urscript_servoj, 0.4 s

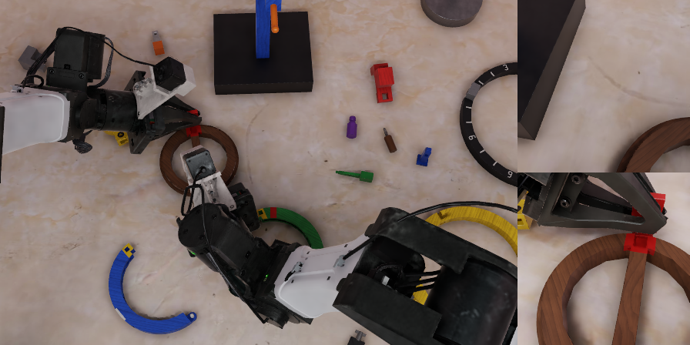R joints 62 123 54 35 30 20, 309 80 29, 79 39 -48, 43 -90 -2, 0. L joints -10 124 69 -2 54 52, 420 99 33, 18 -85 -50, -98 -21 1, 5. Camera -6 -1 845, 39 0 -92, 0 -100 0
servoj([1.0783, 2.1469, 0.9433, 0.6128, 0.5207, 0.3470]) # right
rq_move(255) # right
servoj([-0.1709, 2.1728, 1.1973, -0.0365, 0.9414, 0.8992]) # left
rq_move(240) # left

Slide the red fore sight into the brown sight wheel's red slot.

servoj([1.0751, 2.1545, 0.9412, 0.5598, 0.5252, 0.3500]) # right
servoj([-0.1751, 2.1620, 1.1738, -0.0230, 0.9388, 0.8908]) # left
rq_move(255) # left
